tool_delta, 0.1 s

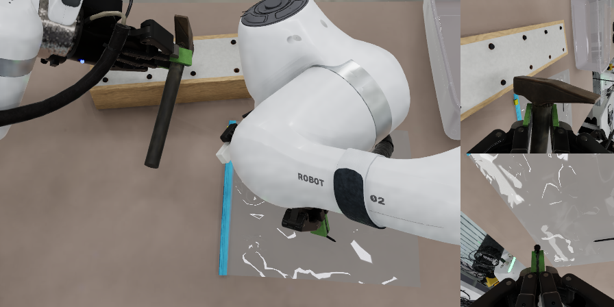R 122 763 273, 23 92 -32, 47 18 86, 2. L -73 717 512, 82 56 12, 58 -80 -18, 22. Camera 854, 0 89 45, 100 0 0

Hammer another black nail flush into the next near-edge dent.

R513529449525527481498 L500500500500500500478
